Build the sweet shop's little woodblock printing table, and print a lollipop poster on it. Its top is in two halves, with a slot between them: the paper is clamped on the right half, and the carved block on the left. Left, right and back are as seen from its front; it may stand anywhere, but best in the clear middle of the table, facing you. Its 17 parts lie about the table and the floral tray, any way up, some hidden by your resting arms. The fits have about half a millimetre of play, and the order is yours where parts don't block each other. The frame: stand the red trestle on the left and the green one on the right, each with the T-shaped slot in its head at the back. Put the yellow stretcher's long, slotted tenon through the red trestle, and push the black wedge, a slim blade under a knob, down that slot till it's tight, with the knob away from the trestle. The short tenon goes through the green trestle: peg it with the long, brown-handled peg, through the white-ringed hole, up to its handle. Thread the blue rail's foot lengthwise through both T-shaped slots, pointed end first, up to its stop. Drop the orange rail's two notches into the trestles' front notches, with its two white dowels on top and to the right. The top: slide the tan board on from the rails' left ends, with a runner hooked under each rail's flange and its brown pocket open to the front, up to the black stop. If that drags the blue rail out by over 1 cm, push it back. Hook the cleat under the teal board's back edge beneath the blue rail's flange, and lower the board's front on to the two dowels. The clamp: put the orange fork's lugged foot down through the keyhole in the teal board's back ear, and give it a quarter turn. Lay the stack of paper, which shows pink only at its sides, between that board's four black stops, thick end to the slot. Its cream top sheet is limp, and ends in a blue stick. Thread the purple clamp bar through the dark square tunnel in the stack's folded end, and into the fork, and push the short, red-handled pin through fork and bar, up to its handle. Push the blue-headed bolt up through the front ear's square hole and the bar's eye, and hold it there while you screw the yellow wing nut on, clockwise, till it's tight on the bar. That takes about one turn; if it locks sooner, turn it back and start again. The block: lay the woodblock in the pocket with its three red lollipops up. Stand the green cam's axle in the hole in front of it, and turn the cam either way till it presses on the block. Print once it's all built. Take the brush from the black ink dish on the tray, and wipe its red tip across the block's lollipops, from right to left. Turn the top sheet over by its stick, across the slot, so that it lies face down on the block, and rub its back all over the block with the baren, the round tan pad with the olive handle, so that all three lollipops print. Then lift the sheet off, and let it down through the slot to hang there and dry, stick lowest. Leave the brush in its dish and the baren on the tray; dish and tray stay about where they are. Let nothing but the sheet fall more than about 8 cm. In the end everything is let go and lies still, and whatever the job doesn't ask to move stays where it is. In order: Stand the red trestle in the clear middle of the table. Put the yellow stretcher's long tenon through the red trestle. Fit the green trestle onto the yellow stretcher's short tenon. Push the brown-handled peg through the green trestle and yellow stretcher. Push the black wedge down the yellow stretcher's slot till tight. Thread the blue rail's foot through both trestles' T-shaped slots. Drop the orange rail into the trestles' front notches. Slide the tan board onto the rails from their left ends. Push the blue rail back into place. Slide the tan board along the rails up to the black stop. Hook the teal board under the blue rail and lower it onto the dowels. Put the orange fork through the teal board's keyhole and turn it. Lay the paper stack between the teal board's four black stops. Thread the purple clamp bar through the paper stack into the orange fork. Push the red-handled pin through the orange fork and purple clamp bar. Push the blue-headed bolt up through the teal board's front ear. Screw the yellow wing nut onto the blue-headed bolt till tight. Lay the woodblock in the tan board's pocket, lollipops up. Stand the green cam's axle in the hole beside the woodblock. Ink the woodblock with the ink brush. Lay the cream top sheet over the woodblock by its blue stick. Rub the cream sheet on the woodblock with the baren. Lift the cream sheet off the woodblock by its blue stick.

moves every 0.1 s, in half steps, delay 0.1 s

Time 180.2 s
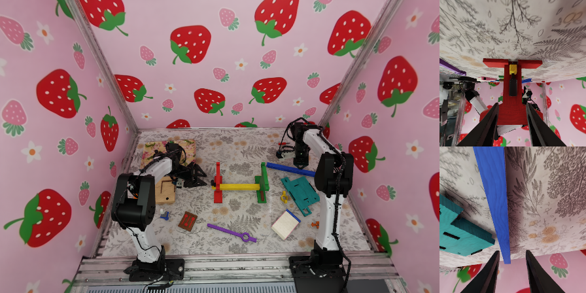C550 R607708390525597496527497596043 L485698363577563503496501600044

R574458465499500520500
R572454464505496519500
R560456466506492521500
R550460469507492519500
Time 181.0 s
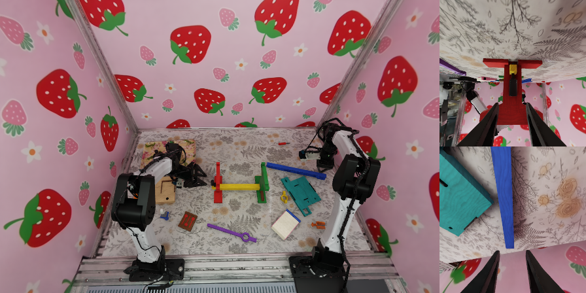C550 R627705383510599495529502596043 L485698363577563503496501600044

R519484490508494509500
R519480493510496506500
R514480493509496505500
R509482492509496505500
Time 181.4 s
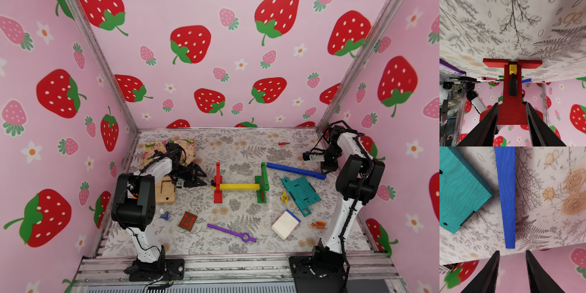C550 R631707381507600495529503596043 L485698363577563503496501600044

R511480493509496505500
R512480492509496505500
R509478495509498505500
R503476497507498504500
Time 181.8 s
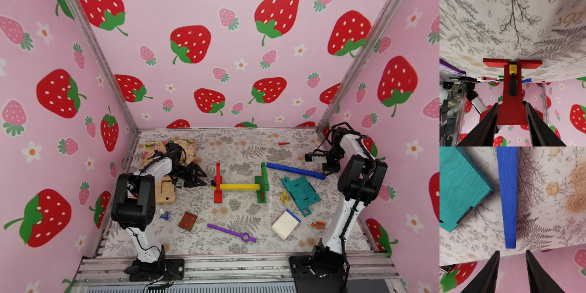C550 R633708380505600496528502596043 L485698363577563503496501600044

R497474497507498504500
R496474499507498501500
R496474499507498501500
R497474497507498501500
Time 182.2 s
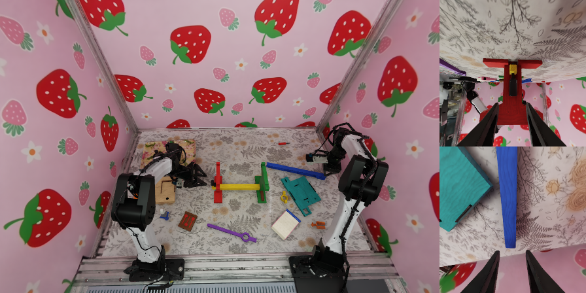C550 R633708380504600497528502596043 L485698363577563503496501600044

R497476497506498500500
R498484499
R498496499
R500504497
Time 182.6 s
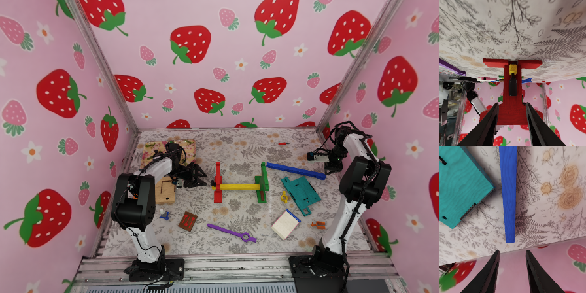C550 R633704380504600500527499596043 L485698363577563503496501600044

R500504497
hold
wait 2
R500526497
R501544496
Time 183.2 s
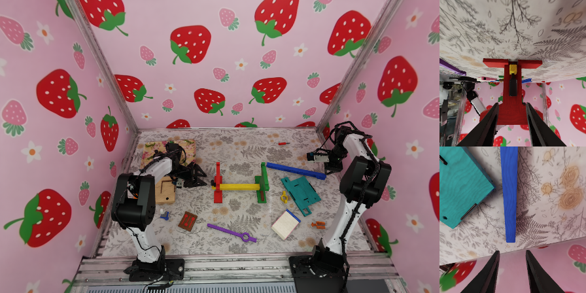C550 R633705380504600500527499596043 L485698363577563503496501600044

R501550496
R505544504502500501500
R508536509
R508536509
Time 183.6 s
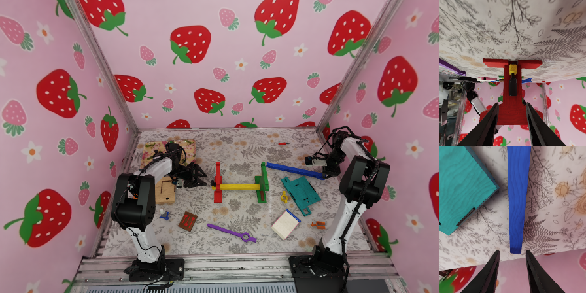C550 R633711379503600499527500596043 L485698363577563503496501600044

R505538504
R502534504
R502534504
R500536503
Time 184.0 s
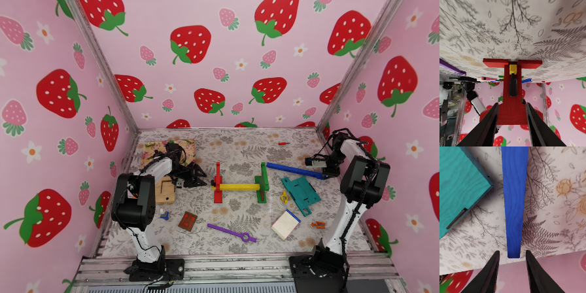C550 R633713379504600501527498596043 L485698363577563503496501600044

R500540500
R500542500
R500536500
R500530500
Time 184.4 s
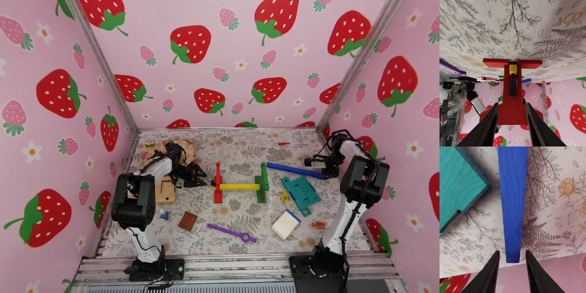C550 R633715379504600501527498596043 L485698363577563503496501600044

R500526500
R498526499
R500526497
R500526497
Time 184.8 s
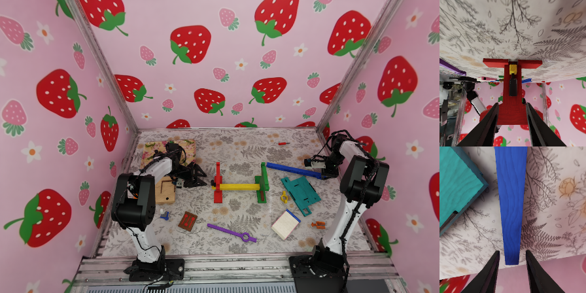C550 R633716379504600501527498596043 L485698363577563503496501600044

R500522497
R500514497
hold
hold
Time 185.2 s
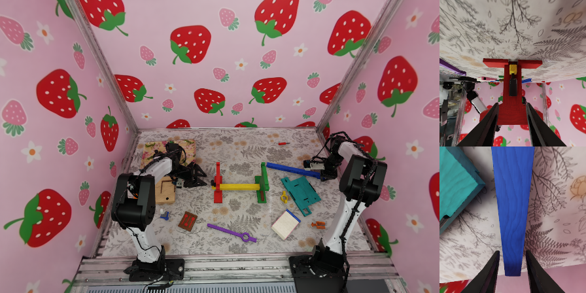C550 R633719379503600499527500596043 L485698363577563503496501600044

hold
hold
R500498500500500500460
R500498500500500500460
R500498500500500500479
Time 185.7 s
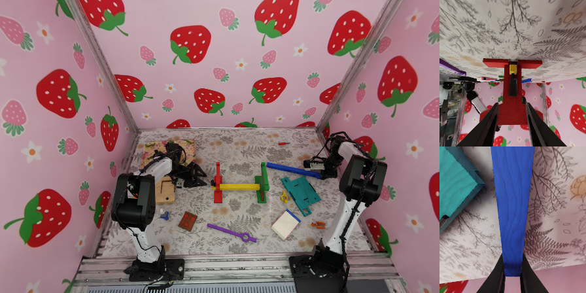C550 R633719379503600499527500596019 L485698363577563503496501600044

R500498500500500500482
R500498500500500500482
R500498500500500500482
R500482500
R500466500
R500452500
R500440503
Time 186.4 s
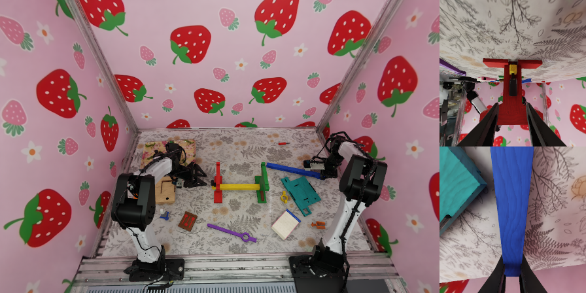C550 R633718379503600498527501596019 L485698363577563503496501600044

R500446503
R500458500
R498466499
R500468503
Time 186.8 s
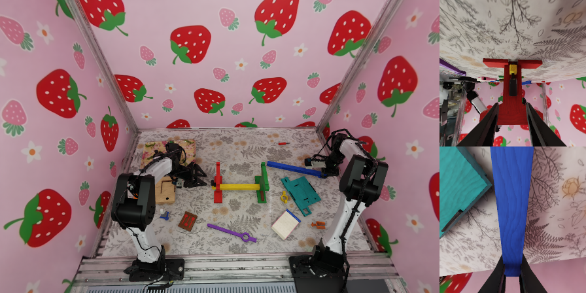C550 R633715379502600497527502596019 L485698363577563503496501600044

R502468504507500498490
R502468507507500498490
R502468507507500498490
R502474507505500497490
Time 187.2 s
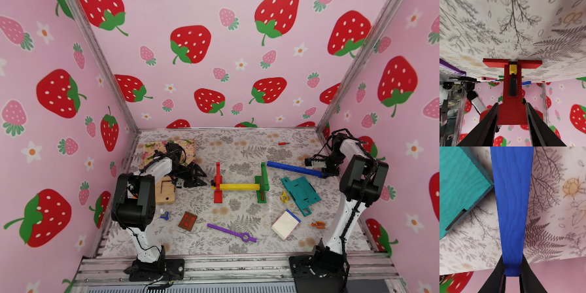C550 R633713379502600498527501596019 L485698363577563503496501600044

R502484504
R500496500
hold
hold
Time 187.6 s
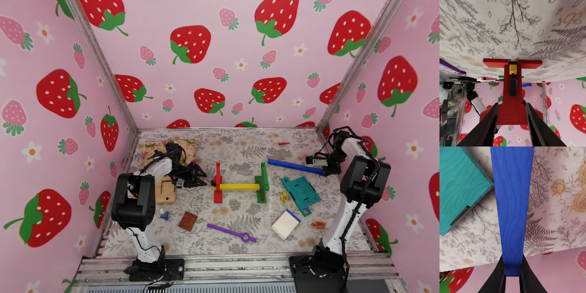C550 R634711379503600500527499596019 L485698363577563503496501600044

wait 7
R505474497500492500490 L493488496510504503500
R509444492500482503490 L485476496520508507500
R512422492502474501490 L481468495528512510500
R505402491503468503490 L477456493534514513500
R493396484502466504490 L475452492537516512500
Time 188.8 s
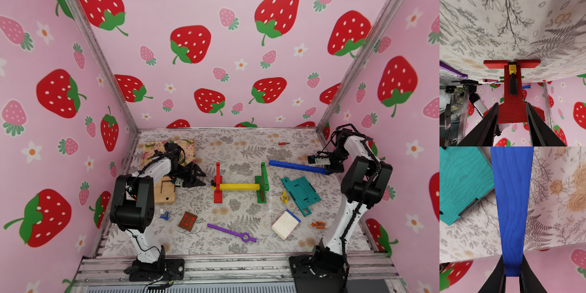C550 R635703379504600501518499598019 L483695362575565505500492600044

R481408479499466504490 L476458491535516511500
R461432478496472507490 L475458489538520514500
R443452478494476508490 L473458485541524516500
R450472484495484509490 L472456484546526520500
